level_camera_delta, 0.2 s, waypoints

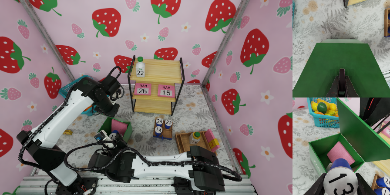R -162 594 231, -30 43 85, 81 -36 46, 46. L -180 553 339, 5 99 16, 93 1 -36, 9. Camera 791, 0 77 63, 100 0 0

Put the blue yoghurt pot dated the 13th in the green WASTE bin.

R465480519507510518454 L500500500500500500494
